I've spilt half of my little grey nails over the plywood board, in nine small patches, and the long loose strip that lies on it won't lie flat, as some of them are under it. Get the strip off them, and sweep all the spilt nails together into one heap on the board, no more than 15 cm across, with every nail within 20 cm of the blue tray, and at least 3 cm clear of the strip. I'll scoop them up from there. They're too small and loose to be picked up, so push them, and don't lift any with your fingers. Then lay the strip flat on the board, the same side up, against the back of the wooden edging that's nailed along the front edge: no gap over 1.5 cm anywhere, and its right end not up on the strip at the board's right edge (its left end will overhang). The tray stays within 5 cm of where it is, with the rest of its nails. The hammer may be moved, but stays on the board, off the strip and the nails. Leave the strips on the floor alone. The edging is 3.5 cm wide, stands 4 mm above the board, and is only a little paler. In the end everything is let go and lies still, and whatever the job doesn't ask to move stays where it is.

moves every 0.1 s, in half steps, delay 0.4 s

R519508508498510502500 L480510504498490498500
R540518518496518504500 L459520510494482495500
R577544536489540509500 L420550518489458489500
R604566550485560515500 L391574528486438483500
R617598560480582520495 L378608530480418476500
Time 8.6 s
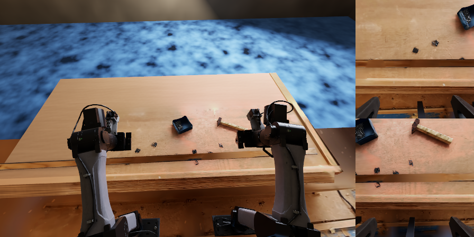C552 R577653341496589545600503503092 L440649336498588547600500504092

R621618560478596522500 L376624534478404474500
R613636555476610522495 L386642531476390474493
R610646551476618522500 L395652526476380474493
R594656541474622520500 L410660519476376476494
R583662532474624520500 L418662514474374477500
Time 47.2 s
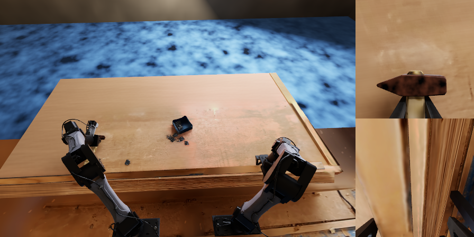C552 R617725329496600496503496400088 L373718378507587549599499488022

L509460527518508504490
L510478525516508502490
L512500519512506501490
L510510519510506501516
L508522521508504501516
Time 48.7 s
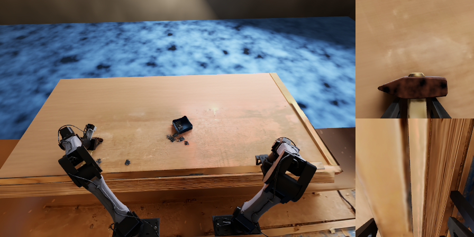C552 R617725329496600496503496400088 L373723378509584554599500483036

L528410527519456512500
L545414529519452510500
L566416528518452506500
L574418529518454502500
L577418530518456502500
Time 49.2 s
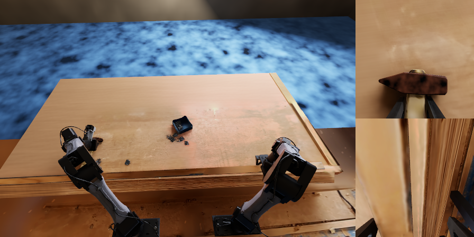C552 R617725329496600496503496400088 L374723377499583556600503498027

L580420528518458502500
L584420528518462502500
L590422529518464502500
L596430527516466500500
L600438526512468499500
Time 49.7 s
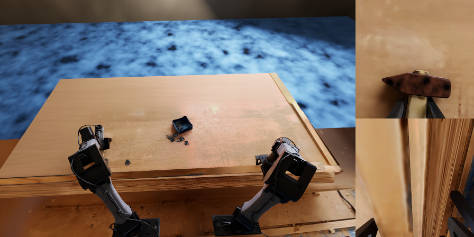C552 R617725329496600496503496400088 L390723377486584552598503522027

L601444532512472499500
L603452534510474499500
L607452537510478497500
L609452537508480497500
L611452539508482497500
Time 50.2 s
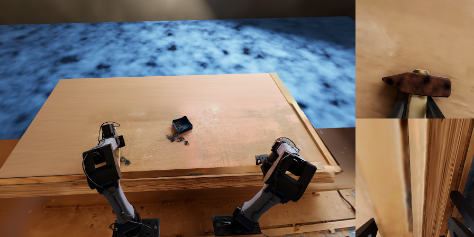C552 R617725329496600496503496400088 L408723379479585548594503535027

L610452543508484497500
L608454547510484499500
L604456548510484499500
L602454548510486499500
L606456548510488499500
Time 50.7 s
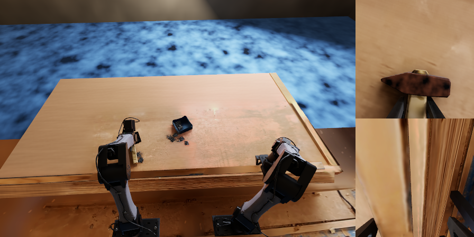C552 R617725329496600496503496400088 L432722385476586545591504542027

L606456548510490499500
L608456549510490499500
L608458549510490497500
L608456549510492497500
L598454548510492497500
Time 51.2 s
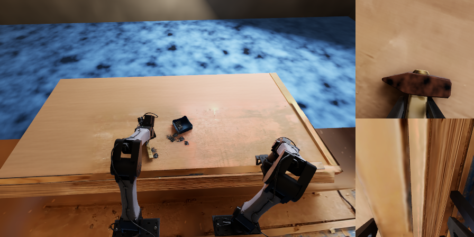C552 R617725329496600496503496400088 L452722392473586544589505545027

L590452545512492497500
L565458532512492497500
L548464521510494497500
L531462513510494497484
L527460511508496497484
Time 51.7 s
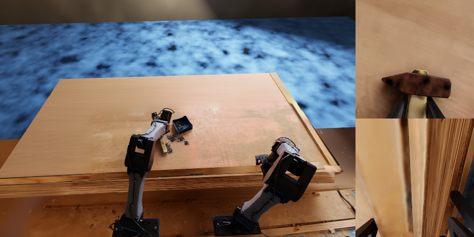C552 R617725329496600496503496400088 L471722401473585544589505546027

L519406516517496494489
L512348521525498492489
L513330513523504492489
L515312508525508492490
L536286505535520489490
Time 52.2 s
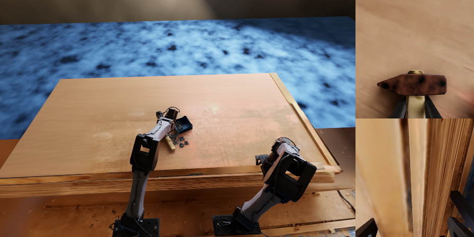C552 R617725329496600496503496400088 L475722403472585544588505547022

L556264507545532488490
L595280475545550488490
L632314443541566490490
L666366424533580491490
L684398425527588491490
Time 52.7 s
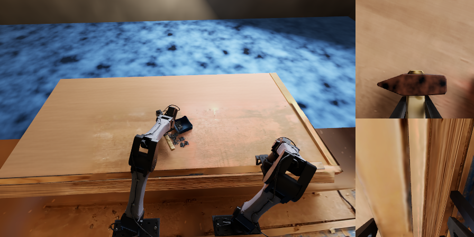C552 R617725329496600496503496400088 L475715400474587542590506544022

L691410454523592490490
L693408479519594490490
L693396521521590486490
L696398551519588486490
L676414571519574486490
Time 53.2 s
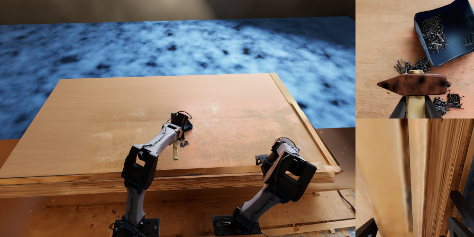C552 R617725329496600496503496400088 L502708380498588548600504496022

L650426571517564488490
L618434566519546488490
L600434566524534484490
L576452546524522484490
L561468532522514484490
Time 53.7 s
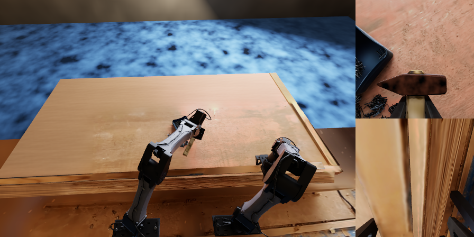C552 R617725329496600496503496400088 L535707389524587544587501451022

L548462521522508484490
L548450523524506482490
L544444518522504482490
L542440518522504482490
L539442516520504484490
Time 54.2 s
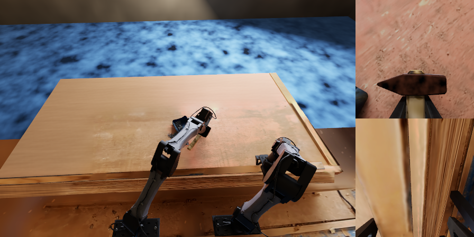C552 R617725329496600496503496400088 L543717396528587541581502441022

L537444514517504486490
L531468507513504489490
L526494501509504493490
L526508503507504493516
L528520505507504493516
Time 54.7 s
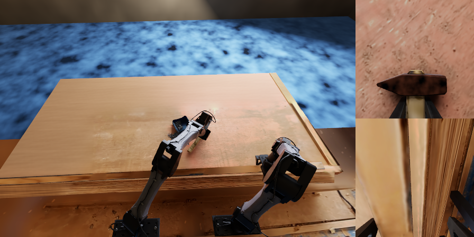C552 R617725329496600496503496400088 L543722395528587541581502441022

L526518501505504494512
L518518498
L517518494
L515518491
L513518491
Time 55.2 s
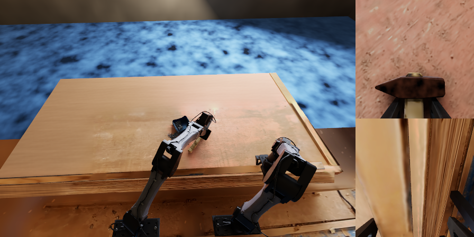C552 R617725329496600496503496400088 L545722397531584545580502441036

L513518491
L513518489
L513518489
L513518491
L513518489
L511518489
L511518489
L509518487
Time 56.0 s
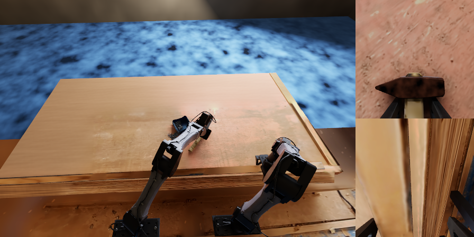C552 R617725329496600496503496400088 L546722398532583546580502441036

L507518487
L503518486494502501500
L503518486494502501500
L504518484494502501500
L504518484494502501500
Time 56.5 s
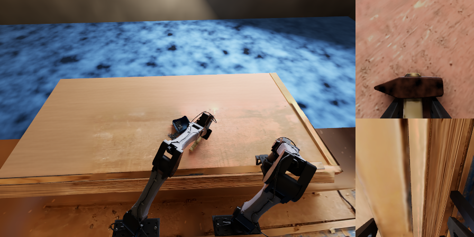C552 R617725329496600496503496400088 L547722398532582547580502441036

L502518484494502503500
L500518484492502503500
L500518484492502503500
L497480492494504501490
L494444501498508500490
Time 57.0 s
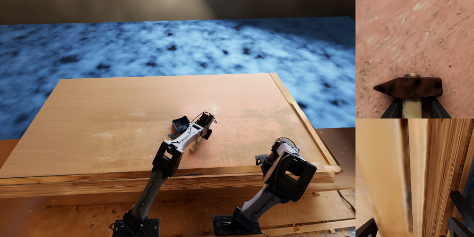C552 R617725329496600496503496400088 L547722398533582547580502440036

L487432505500514498494
L481422508502520496500
L469424509503524494500
L457426510503526494500
L445430513504522496500
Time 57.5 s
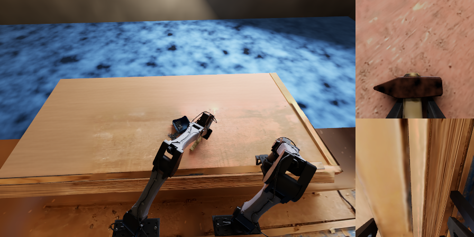C552 R617725329496600496503496400088 L547722398533582547580503439027

L430434515504520500500
L426438519504512502500
L424440521506506505500
L422454519503498508500
L422466519501492510500
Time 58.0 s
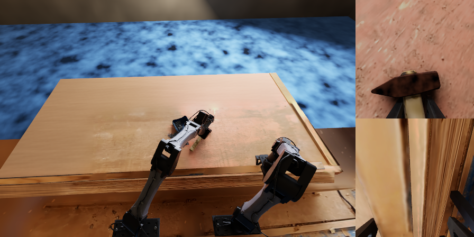C552 R617725329496600496503496400088 L547722397544582538567499426027

L426466519499490510500
L424466519499490512500
L436454520503480510500
L448444519507470509500
L467444509505458509500
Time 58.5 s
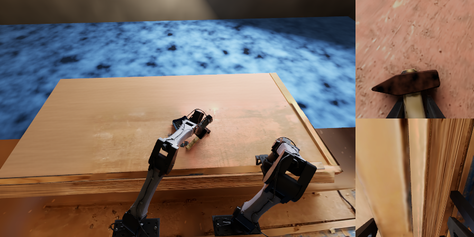C552 R617725329496600496503496400088 L545722397548581534561497421027

L484444498505450509500
L499448490503450510500
L512452477499456508500
L513458471497470506500
L515464465494482503500
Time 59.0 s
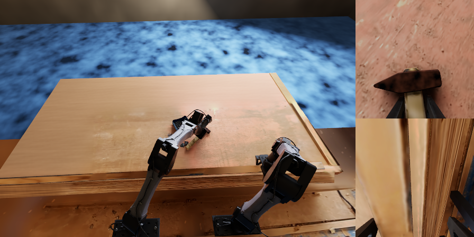C552 R617725329496600496503496400088 L544722397544581539568498427027

L511480467492492501500
L507496471492498501500
L506508475492502501510
L508520477492502501510
L508520477492502501506
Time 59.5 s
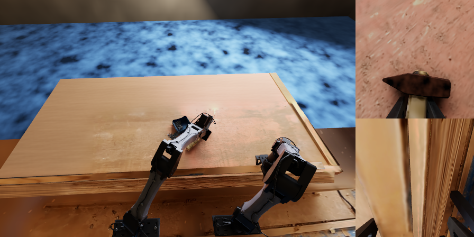C552 R617725329496600496503496400088 L546722397532582548580503440027

L506520475490502501500
L505520472490502503500
L503520472490502503500
L503522472489502505500
L503522472489502505500
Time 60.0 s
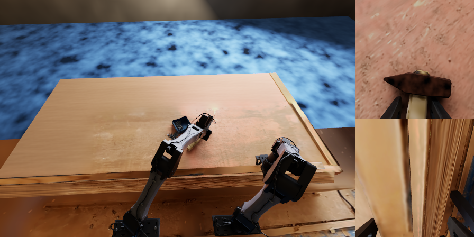C552 R617725329496600496503496400088 L546722397533581549581503441036

L501522472487502505500
L501522472487502505500
L501520472487502505500
L503520474489502505500
L503520474490502503500
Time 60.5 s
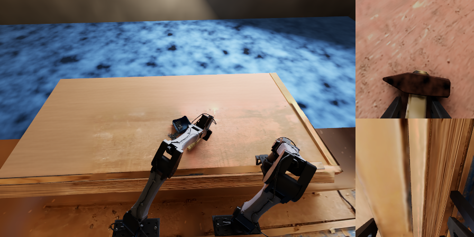C552 R617725329496600496503496400088 L547722397533581549581503441036

L503518474490502503500
L503520474489502505500
L501522472487502505500
L496480483490506503490
L490440495494510501490
L478434500494520501494
L465430505496526500500
L448434513500528498500
L431438523502528498500
L421438528504520500500
L414440534506514503500
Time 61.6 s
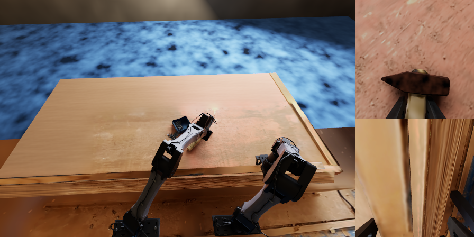C552 R617725329496600496503496400088 L547722395535583543576502435027

L418448532506504505500
L425458529505496507500
L433458524505494509483
L436458522505494511483
L440476520503494510488
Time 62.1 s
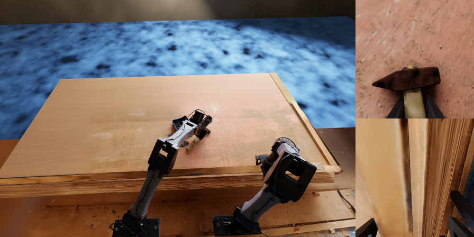C552 R617725329496600496503496400088 L543722396546582534563496423027

L444494519503494510489
L450502517503490510489
L456512518503486510490
L456514516501486510490
L454514516501486512490
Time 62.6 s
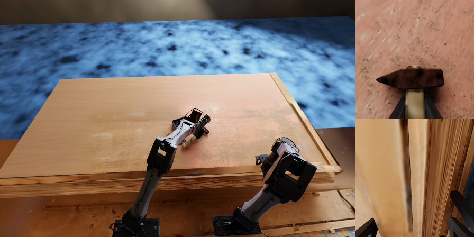C552 R617725329496600496503496400088 L541722397547582533562496422023

L454514516501488512490
L454514516501488512490
L454514516501488512490
L454514516501488512490
L454514516501488512490
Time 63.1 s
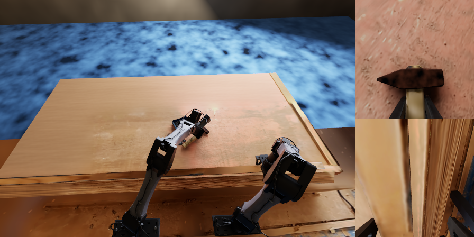C552 R617725329496600496503496400088 L541722397547581534562496422022

L454514516501488512490
L454514516501488512490
L454514516501488512490
L454514516501488512490
L454514516501488512490
L454514516501488512490
L500500500500500500490
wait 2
L491500505
L498478502501492508490
L504458498503486514490
L513458495501470514490
L521458490501456510490
L523456486501446506490
L523456486502440504490
L517456488502448500490
L513454489502458498490
L502474498502472498520
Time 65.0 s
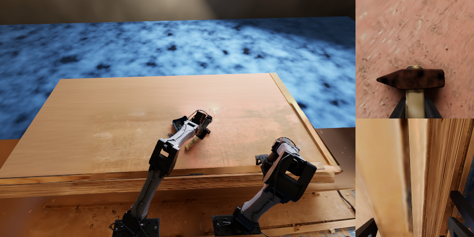C552 R617725329496600496503496400088 L544722396539583539571500430022

L498492502502482498520
L496476504504488496524
L481462508504488496510
L479414508509488495505
L478368504511490491500
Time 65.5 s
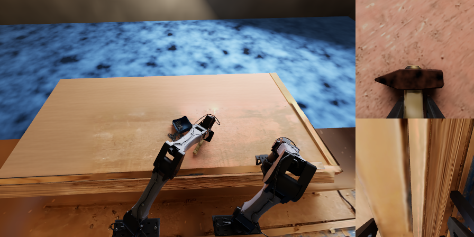C552 R617725329496600496503496400088 L549722393528584547585502447040

L462324498509490493500
L448278495511490491500
L411250481511480487500
L378224476518472480500
L337238464516454475505
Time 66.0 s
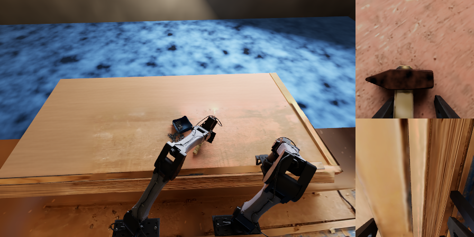C552 R617725329496600496503496400088 L549722391526585546585502448050

L315274458513440473505
L308326451505424472507
L309366441499414474505
L305390435495404473508
L302398432493394473506
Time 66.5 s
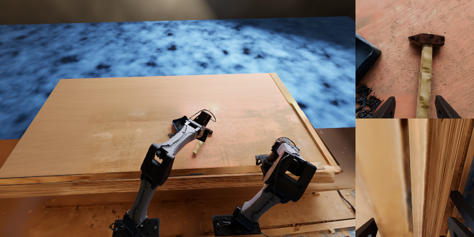C552 R617725329496600496503496400088 L531702381520588543591500458053

L298404432492384475509
L300414428492380477506
L301432420490378479508
L304444413486380481506
L310454411486384481508
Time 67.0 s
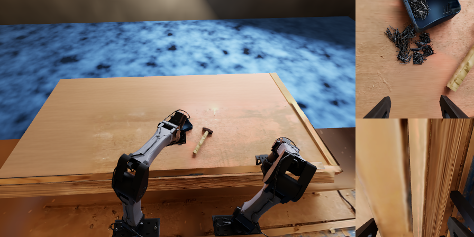C552 R617725329496600496503496400088 L492695365506594532598488517067

L318462408488388481506
L324472405490398483507
L330478405489406487505
L336486410493418489505
L340496414495430493500
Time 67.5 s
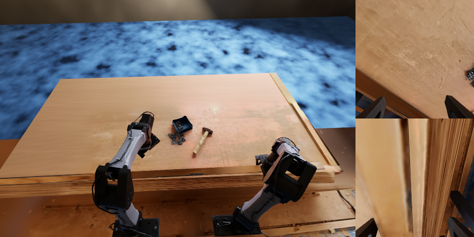C552 R617725329496600496503496400088 L453699350497599511558493581079

L353516421496448496500
L366528431498464500500
L388528451506484505500
L398524472515496512500
L422514492519502514500
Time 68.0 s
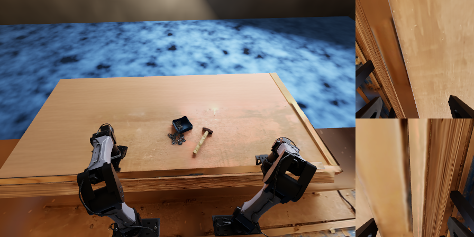C552 R617725329496600496503496400088 L419708331505600495504504600086

L437510506519504516500
L454498518518506518500
L464492523516504518500
L468498521514502517500
L468506519515500515500
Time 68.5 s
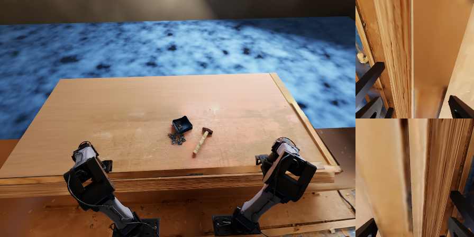C552 R617725329496600496503496400088 L406723320511599491496510599086

L466512519515500515500
L466518519515500515500
L466516521515500515500
L463514525515500515500
L463514525513500515500
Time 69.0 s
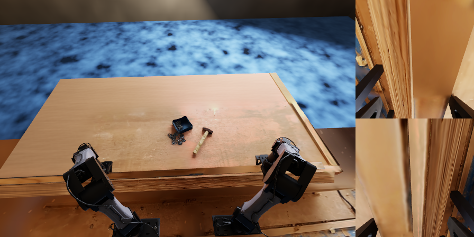C552 R617725329496600496503496400088 L406723320510599492497508600086

L464514523513498515500
L464514523513498515500
L464514523513498515500
L464514523513498515500
L464514523513498515500
L464514523513498515500
L464514523515498515500
L464514523513498515500
L463514525515498515500
L464514523513498515500
L500500500500500500500
hold
L500500498
L498500496
L498498496
L498496496
L498486496
R501496514506500497472 L494486516507500509474
R501492526511500495472 L491486535516498518474
R502488518507500495461 L493482527512498517462
R499486508502500496475 L493478511507496513476
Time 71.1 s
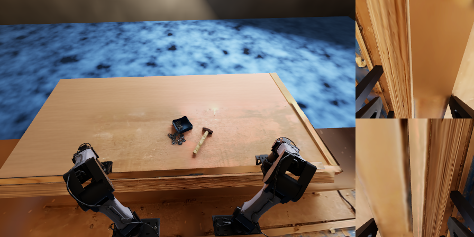C552 R617725329496600496503496400088 L406723320510599493497508600086

R499486506502500496477 L494474503505498511478
R498484516508500497487 L491472509507496509487
R498476518508500497487 L491460511509496509488
R498466518508500497488 L491448511509498509488
R500446520508500497490 L491426513509496509490
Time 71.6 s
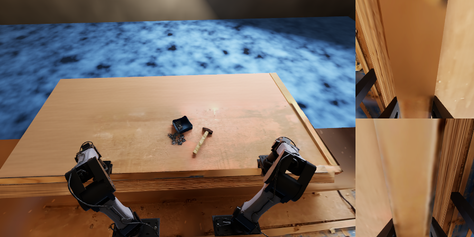C552 R618726330497600496504497400040 L406724323506600495498505600040

R500424522508500497490 L490406515509498509490
R499408532508502497490 L490388525509498509490
R494400540508502499490 L487376533509496509490
R491414551508502499490 L483386547509496511490
R490432563508502499490 L482402559509496511490
R489464569506500499490 L482432561507496511490
R489484571 L480448560507496511490
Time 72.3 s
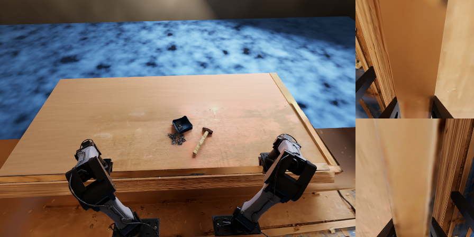C552 R619719333497600497504497400039 L407719327507600496498504600039

R491500555 L482462544507496511490
R492506543506502499490 L481470534507496513490
R491510529508502499490 L482470522509496513490
R491510527510500499490 L482472518513496513490
R492510523510500499490 L481470514513496513490
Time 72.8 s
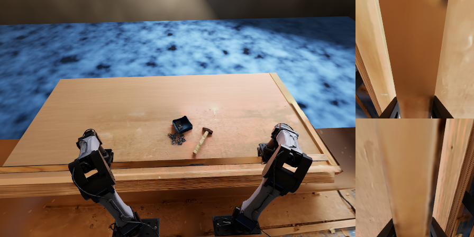C552 R618718345498600496504497400039 L406719338508600495499505600039

R490512519510500499490 L481472512513496513490
R490506517510500499490 L481478510511496513490
R490502515510500499490 L481488510511496511490
R490502515508500499490 L481498510511496511490
R489508513508500499490 L483508508509496511490
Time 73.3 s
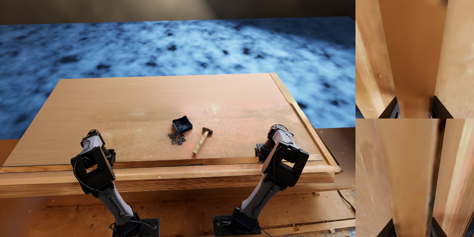C552 R619724346498600496504496400039 L407724340508600495498505600039

R489508511506500501490 L483506506507496511490
R489508511 L481504510509498511490
R487508511 L481502510509498511490
R489508511 L481502510507498511490
R489508509 L481502510507498511490
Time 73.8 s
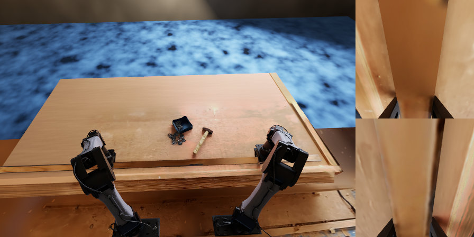C552 R619726347498600497504497400039 L407724340507600496498504600039

R487508509 L481502510507498511490
R487508509 L481504510507498509490
R487508509 L481502510507498511490
R489508509 L481502510507498511490
R487508509 L481502510507498511490
R487508509 L481502510507498511490
R487508509 L481502510507498511490
R487508509 L479502510507498511490
R487488505494502499514 L479484506497498510514
R488468501484500498514 L480466502487498509514
R490464501476500498516 L482466496477498508517
R500500500500500500507 L500500500500500500507
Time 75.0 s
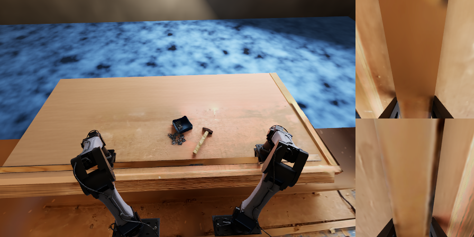C552 R619726347498600498504498400039 L407724340507600496498504600039

R500500500500500500500 L500500500500500500500
R495502489 L498500504
R493500493 L495500506
R493500493 L495500506
R487480491486500503500 L488482501495498506500
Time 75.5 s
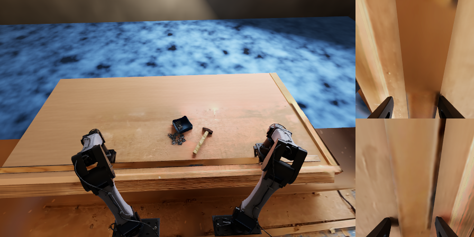C552 R619725348498600495504495400057 L407723338507599488498513599057

R481460488472500501500 L478464494491498511500
R485458472470500501500 L480460480489498511500
R486458456476502498500 L483456468491498511500
R488460439484502498500 L485456452493498511500
R492460433488504497500 L484454438493498511500
R491460425490502497500 L487454426493498511500
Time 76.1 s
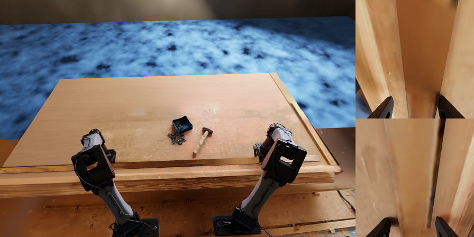C552 R619725348497599490504490401058 L407723338508599485498515599057

R497462427492502497500 L488454416489498509500
R500462438494500495500 L484454418489498509500
R503462450497498494500 L483454422489500509500
R502462460497498494500 L482454434489500509500
R501462464496498496500 L481454444489500509500
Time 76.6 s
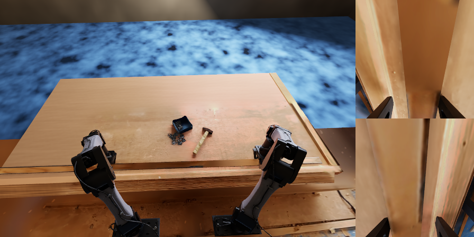C552 R617724341496598482504483402058 L407723335507599487498513599058

R502450482494500495500 L480444474489498509500
R500438496494500495500 L478436494489498509500
R500412504498500496506 L478408502493498509507
R499392512502500496506 L477384508501498512507
R498378504510502497509 L479356506515498515510
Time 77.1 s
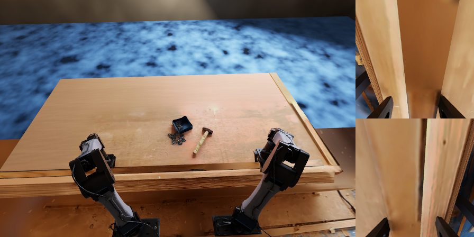C552 R617724337496598483504483401058 L408723331508599486498514599058

R490366497516502498506 L482340500523498516506
R485370490524502500508 L486340495531498515508
R485368490534500499506 L486340495539496516505
R485392492528500499500 L486368495535498513500
R487420493520500500500 L485396492525498512500
